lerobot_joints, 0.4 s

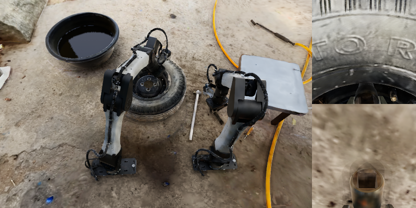R joints -10 103 59 -52 3 -31, 267 -286 19, -11 -4 -99, 36 -93 0, 34. L joints -23 125 107 -48 11 24, 468 -1 103, 29 -33 -90, -75 -66 0, 22. Camera -181 39 879, 50 -2 -86, -5 -100 -1
{"right_j1.pos": -9.8, "right_j2.pos": 102.9, "right_j3.pos": 59.3, "right_j4.pos": -52.4, "right_j5.pos": 3.4, "right_j6.pos": -31.1, "right_grip.pos": 36, "left_j1.pos": -22.7, "left_j2.pos": 125.0, "left_j3.pos": 106.6, "left_j4.pos": -47.5, "left_j5.pos": 10.9, "left_j6.pos": 23.9, "left_grip.pos": 23}

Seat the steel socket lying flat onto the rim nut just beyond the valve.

{"right_j1.pos": -9.8, "right_j2.pos": 102.9, "right_j3.pos": 59.3, "right_j4.pos": -52.4, "right_j5.pos": 3.4, "right_j6.pos": -31.1, "right_grip.pos": 36, "left_j1.pos": -22.8, "left_j2.pos": 126.4, "left_j3.pos": 107.3, "left_j4.pos": -48.5, "left_j5.pos": 10.7, "left_j6.pos": 23.5, "left_grip.pos": 0}
